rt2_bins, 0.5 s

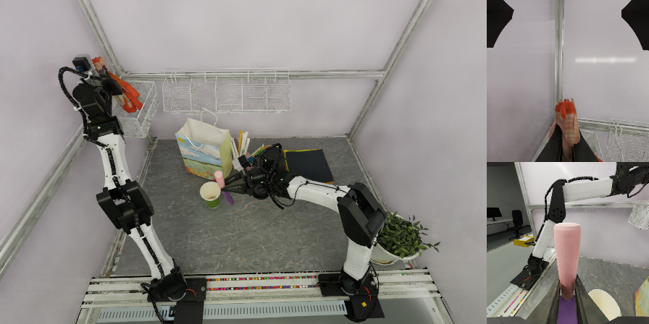R 262 132 274, -30 95 -1, 95 30 -2, 20. L 571 524 527, 92 15 36, 16 -99 1, 9. Camera -119 76 875, 63 -2 -78, -3 -100 0

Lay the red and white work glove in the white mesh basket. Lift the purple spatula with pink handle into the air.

0 128 128 128 128 128 128 255 136 128 76 115 191 121 255
